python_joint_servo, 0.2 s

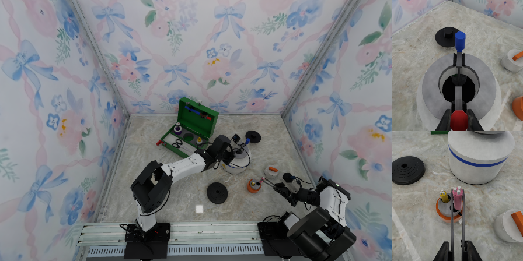R joints -51 61 34 -75 -51 -108, 164 -300 128, 51 59 -62, 77 -64 3, 20. L joints -50 106 74 -4 3 3, 338 -103 172, 49 -66 -57, -80 -59 0, 18. Camera -94 95 902, 61 -2 -79, -1 -100 1
right.servo_j([-0.896, 1.070, 0.593, -1.313, -0.887, -1.891])
right.gripper.move(0.020)
left.servo_j([-0.867, 1.849, 1.297, -0.065, 0.047, 0.053])
left.gripper.move(0.018)

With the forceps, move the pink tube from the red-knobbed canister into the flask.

right.servo_j([-0.898, 1.078, 0.589, -1.338, -0.889, -1.895])
right.gripper.move(0.017)
left.servo_j([-0.862, 1.782, 1.222, -0.045, 0.067, 0.054])
left.gripper.move(0.003)
